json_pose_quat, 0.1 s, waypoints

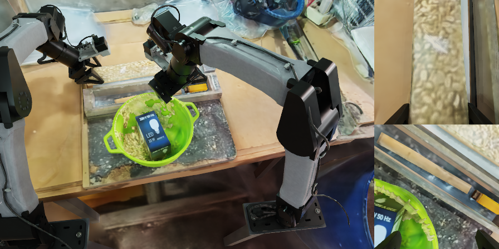R 344 -31 145, 27 17 -95, 63 -77 4, 83. L 481 193 56, 7 -59 -81, -99 -14 2, 63. Camera -95 0 736, 47 -9 -88, -10 -99 5
{"right": {"position": [0.344, -0.031, 0.145], "rotation": [0.035, -0.929, -0.334, -0.156], "gripper": 0.083}, "left": {"position": [0.481, 0.193, 0.056], "rotation": [0.211, 0.719, -0.622, 0.228], "gripper": 0.063}}

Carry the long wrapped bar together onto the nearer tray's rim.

{"right": {"position": [0.441, -0.037, 0.132], "rotation": [0.155, -0.798, -0.515, -0.272], "gripper": 0.084}, "left": {"rotation": [0.209, 0.715, -0.627, 0.228], "gripper": 0.048}}
